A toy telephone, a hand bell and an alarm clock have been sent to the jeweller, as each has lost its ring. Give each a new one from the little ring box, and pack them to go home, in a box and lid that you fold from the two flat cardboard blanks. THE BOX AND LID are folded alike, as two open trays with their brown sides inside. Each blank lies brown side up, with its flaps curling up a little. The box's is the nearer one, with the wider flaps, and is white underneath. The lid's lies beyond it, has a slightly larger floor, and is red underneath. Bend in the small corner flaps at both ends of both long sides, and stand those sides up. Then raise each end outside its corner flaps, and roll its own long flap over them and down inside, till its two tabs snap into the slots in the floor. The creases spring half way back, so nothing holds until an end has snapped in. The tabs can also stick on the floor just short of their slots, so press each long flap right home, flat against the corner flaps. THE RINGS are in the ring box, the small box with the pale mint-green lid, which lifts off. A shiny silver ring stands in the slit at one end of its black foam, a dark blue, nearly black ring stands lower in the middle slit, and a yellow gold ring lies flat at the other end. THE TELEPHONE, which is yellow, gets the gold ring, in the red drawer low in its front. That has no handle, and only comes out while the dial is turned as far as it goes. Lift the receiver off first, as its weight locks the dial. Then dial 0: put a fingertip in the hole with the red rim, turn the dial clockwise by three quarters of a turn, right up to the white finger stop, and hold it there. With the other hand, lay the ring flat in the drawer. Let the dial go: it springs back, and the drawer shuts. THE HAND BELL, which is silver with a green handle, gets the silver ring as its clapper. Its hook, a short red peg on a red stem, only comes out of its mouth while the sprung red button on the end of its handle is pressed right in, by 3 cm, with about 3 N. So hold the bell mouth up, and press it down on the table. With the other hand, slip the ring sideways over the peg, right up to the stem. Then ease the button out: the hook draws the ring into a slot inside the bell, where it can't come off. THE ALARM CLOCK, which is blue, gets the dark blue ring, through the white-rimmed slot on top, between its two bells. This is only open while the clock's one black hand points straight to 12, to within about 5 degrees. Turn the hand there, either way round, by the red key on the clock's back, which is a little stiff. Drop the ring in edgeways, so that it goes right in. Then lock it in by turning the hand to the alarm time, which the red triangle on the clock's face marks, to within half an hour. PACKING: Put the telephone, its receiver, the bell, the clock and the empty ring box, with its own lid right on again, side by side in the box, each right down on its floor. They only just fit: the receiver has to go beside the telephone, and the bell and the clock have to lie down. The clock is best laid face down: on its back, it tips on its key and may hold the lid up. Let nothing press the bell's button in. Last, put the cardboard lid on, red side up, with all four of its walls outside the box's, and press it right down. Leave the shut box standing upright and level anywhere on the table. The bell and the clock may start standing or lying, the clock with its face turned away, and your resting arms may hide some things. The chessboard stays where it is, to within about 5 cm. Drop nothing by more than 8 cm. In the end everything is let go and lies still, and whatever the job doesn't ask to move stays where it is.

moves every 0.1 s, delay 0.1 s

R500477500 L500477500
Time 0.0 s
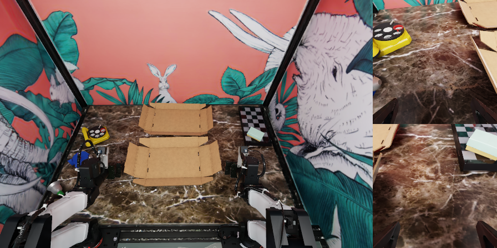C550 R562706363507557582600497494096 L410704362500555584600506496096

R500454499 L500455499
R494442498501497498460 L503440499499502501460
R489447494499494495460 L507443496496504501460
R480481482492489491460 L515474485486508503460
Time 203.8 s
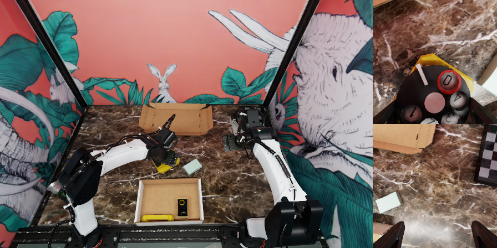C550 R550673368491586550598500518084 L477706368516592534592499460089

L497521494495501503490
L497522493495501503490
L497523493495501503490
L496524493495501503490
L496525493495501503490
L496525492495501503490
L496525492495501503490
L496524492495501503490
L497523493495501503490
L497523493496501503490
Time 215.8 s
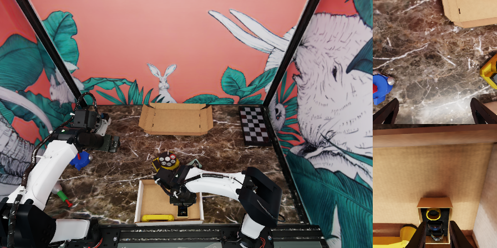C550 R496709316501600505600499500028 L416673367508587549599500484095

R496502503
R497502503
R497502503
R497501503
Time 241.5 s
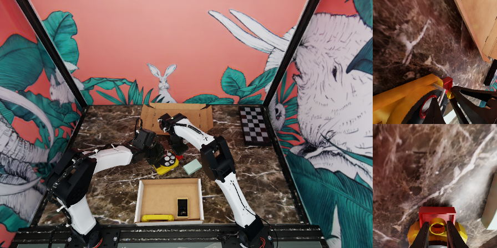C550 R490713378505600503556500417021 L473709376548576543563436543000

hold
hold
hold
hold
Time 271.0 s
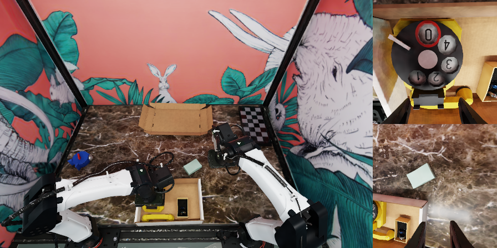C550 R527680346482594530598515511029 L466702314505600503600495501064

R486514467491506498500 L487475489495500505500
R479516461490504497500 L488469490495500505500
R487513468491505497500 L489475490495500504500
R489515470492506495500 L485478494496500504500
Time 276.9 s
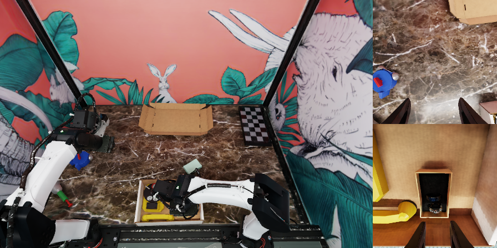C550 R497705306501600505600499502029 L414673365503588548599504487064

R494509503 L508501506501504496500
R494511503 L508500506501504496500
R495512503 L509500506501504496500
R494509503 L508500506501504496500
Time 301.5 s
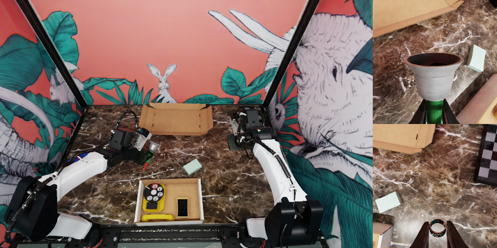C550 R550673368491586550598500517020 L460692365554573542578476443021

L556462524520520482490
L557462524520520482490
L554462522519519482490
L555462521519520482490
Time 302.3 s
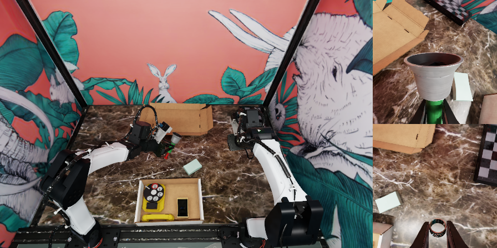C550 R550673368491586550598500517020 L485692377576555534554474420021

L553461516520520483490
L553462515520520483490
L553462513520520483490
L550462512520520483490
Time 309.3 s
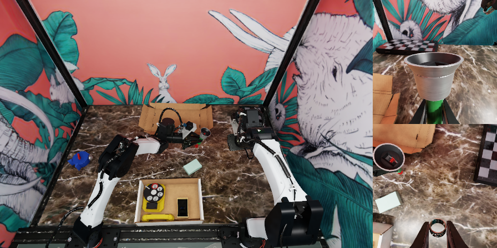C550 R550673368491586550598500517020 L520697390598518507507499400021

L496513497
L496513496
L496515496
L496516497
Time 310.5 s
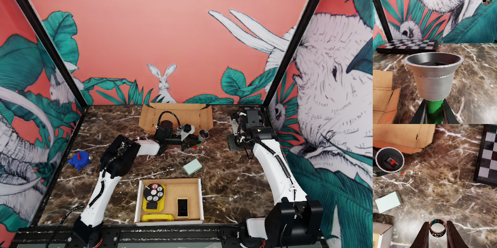C550 R550673368491586550598500517020 L518701390599515506506502400021

L496517497496499503490
L496517497496499503490
L496517497496499503490
L496517497496499503490
L496517497496499503490
L496517497496499503490
L497517498496499504490
L497515498496499504490
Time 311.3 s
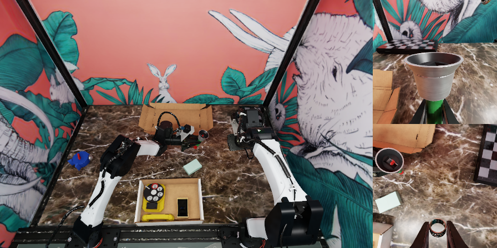C550 R550673368491586550598500517020 L518701390599515506506502400021

L498513498496499503490
L499511498496499503490
L499510499496499503490
L499509499497499503490
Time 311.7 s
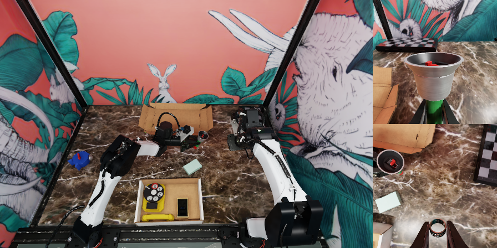C550 R550673368491586550598500517020 L517702389599516506506502400021

L500509499497499503490
L500509499497499503490
L500509499497499503490
L500509499497499503490
L499509499497499503490
L500509499497499502490
L500507499497499502490
L500506499497500501490
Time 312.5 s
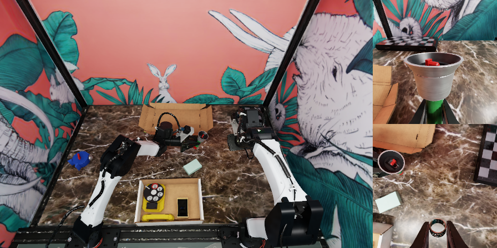C550 R550673368491586550598500517020 L517703390598516506506501400021

L500506499497500501490
L500506499497500501490
L500506498
L500505499
L500504498
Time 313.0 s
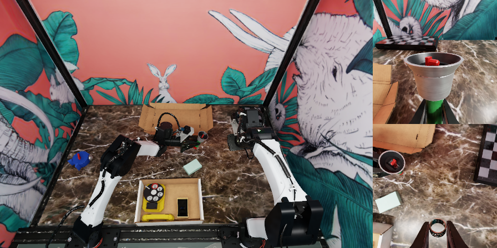C550 R550673368491586550598500517020 L517704390598517507506501400021

L500504499
L501503498
L501503498
L501503498
L501503498
L500503499
L500503499
L500503499
L500503499
L500503499
L500504499
L500505499
L499505499
L499505499
L499505499
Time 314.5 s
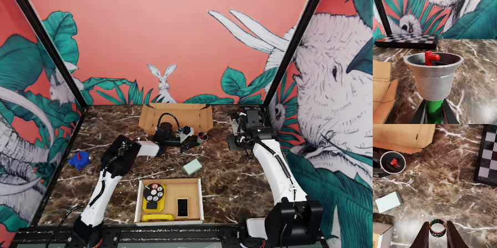C550 R550673368491586550598500517020 L517705390598517507507500400021

L499505499
L499506499
L499505498
L498505498
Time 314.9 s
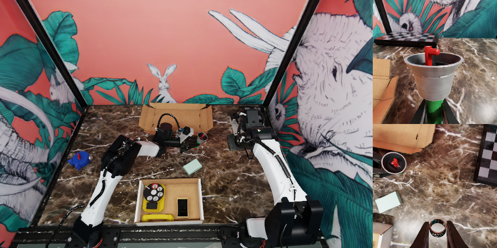C550 R550673368491586550598500517020 L517707390598518507507499400021

L499504498
L498504499
L499505498
L499504498
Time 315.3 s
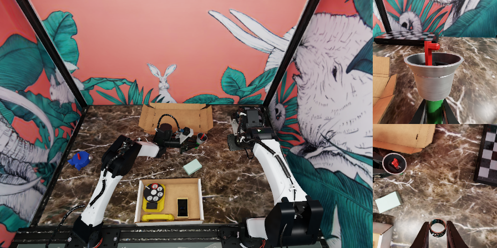C550 R550673368491586550598500517020 L516707390598518507507499400021

L500503498
L500501498
L500501498
L500501498
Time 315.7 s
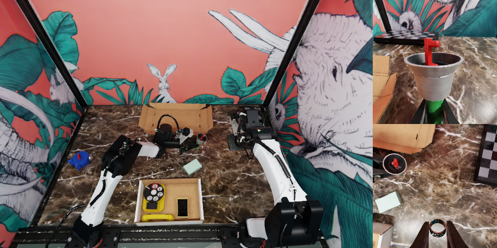C550 R550673368491586550598500517020 L516708390598518507507499400021

hold
hold
hold
hold
hold
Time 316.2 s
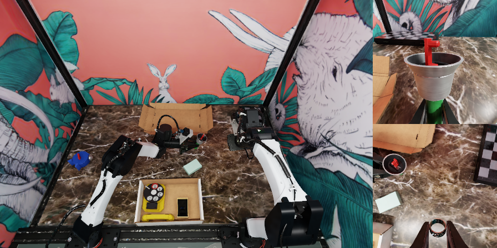C550 R550673368491586550598500517020 L516708390598518507507500400021

hold
R492503505497502507500 L500501500
R484505510494504513500 L500502500
R476507515492506519500
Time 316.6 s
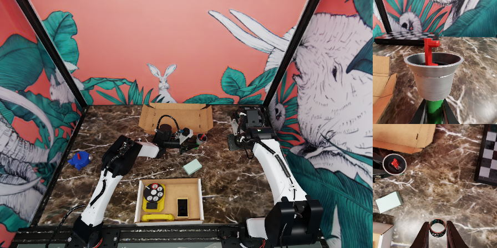C550 R550674368490587549599502517020 L516708390598517507507500400021

R472504516491507522500
R471501515491508524500
R470500515491509524500
R470501514489509524500
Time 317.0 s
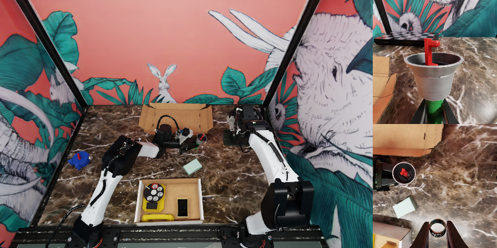C550 R543677373477588541597521509020 L516708389598517507507500400021

R469502514488509524500
R468501514487508524500
R468501513486508523500
R467500512485508523500
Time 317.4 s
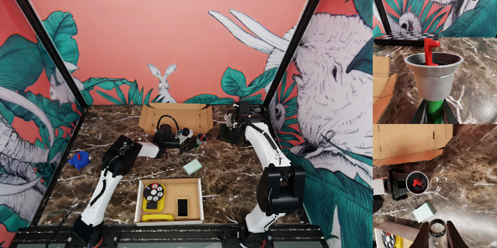C550 R536680378463586534591541495020 L516708389598517506506500400021

R466501511485508523500
R467501510484508522500
R467501510483508521500
R470503510485507519500
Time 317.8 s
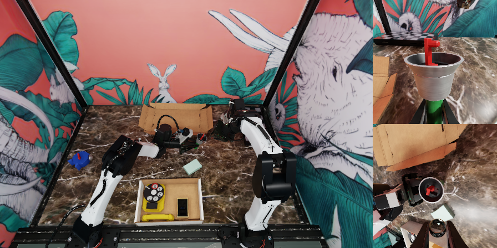C550 R528682383449582526581556480020 L516708390598517506506500400021

R474505507487505516500
R480505504490504512500
R484504504495502508500
R487502505498501506500
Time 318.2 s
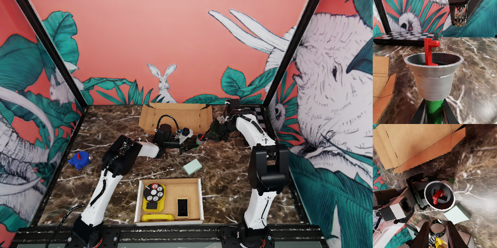C550 R523686385441579519572562467020 L516708390598517506506500400021

R488503504500500505500
R490507503500499504500
R490511501499499503500
R491513499498499502500
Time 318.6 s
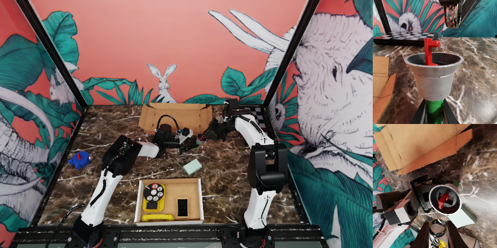C550 R521685386439577520570564467020 L516708390598517506506500400021

R491513499498499502500
R493510499498499502500
R494508499498499502500
R494506498498499502500
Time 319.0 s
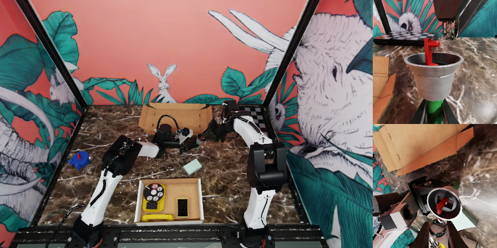C550 R520688387439577520569564467020 L516708390598517506506500400021

R495505497498498502500
R495506497498498502500
R495506497497498502500
R495506497497498502500
R495505497498498502500
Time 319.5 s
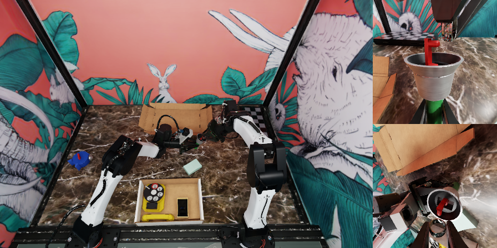C550 R520688387439576521569564467020 L516708390598517506506500400021

R495503497498498502500
R495503497
R495502497
R495503497
R495503497
R495502497
R495503497
R495503497
R495502497
R495503497
R495503498497504502500
R495504500495510503500
R495504500495509503500
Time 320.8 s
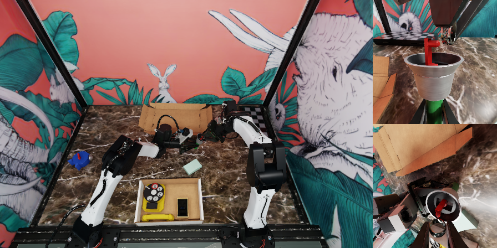C550 R520689387439576520568564464020 L516708390598517506506500400021

R495501501497506502500
R496496503500503501500
R497497502
R497498502
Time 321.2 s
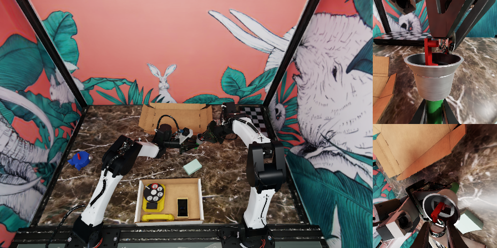C550 R520691387439576521564564457020 L516708390598517506506500400021

R497498502
R497498501
R497498501
R497498501
R497499501
R497499501
R498498501
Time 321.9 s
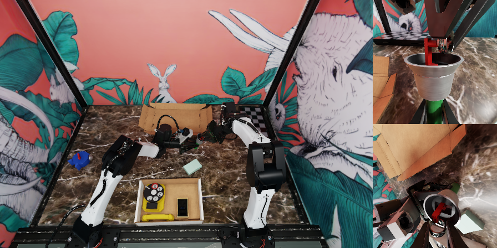C550 R519691388439576521564564457020 L516708390598517506506500400021

R498499501
R499499501
R499499501
R499499501
R499499501
R499499501
R498499501
R499499501
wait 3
R501499503
R501499505
R502500507
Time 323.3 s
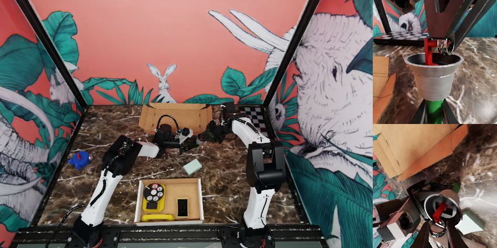C550 R519691388439576522564564458020 L516708390598517506506500400021

R503501508
R504504507
R505505506
R504504505
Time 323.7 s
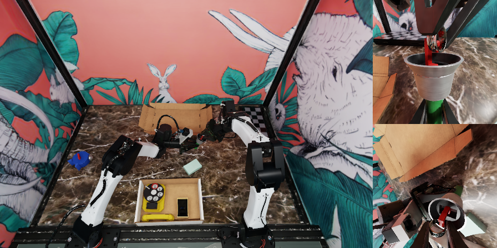C550 R519690390439576522564564458020 L516708390598517506506499400021

R504504503
R504504504
R504505505
R504505505
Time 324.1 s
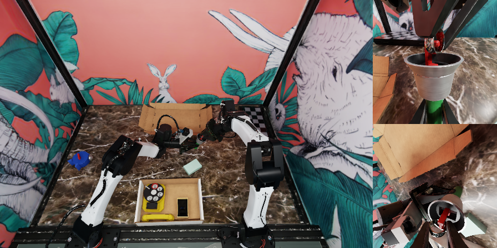C550 R519690390439576522564564458020 L516708390598517506506499400021

R504504505
R504503504
R504502504
R504502503
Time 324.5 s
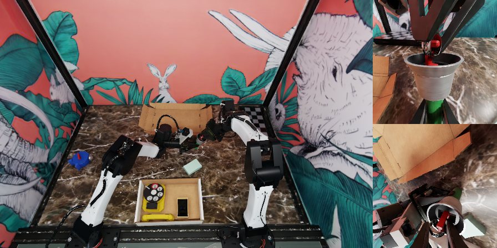C550 R519691391439576522564564458020 L516708390598517506506499400021

R503502503
R503502503
R503502502
R502502502
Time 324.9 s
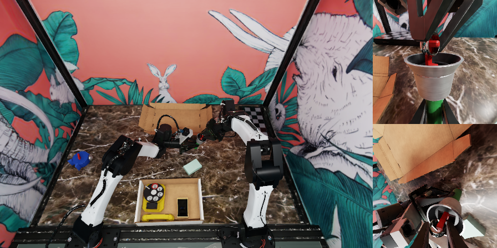C550 R519691391439576522564564458020 L516708390598517506506499400021

R502502502
R502502502
R502502502
R502502502
R503502501
R503501501
R503500502
R503500502
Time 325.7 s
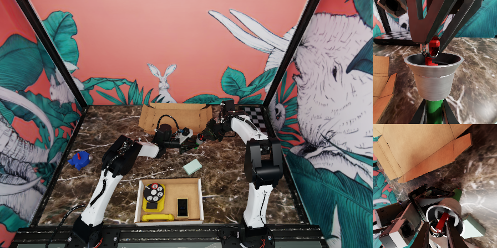C550 R519692391438576521565564458020 L516708390598517506506499400021

R503500502
R502496497
R501493492
R500489488
R499486483
R499491486
R498497491
R498497493501501500500
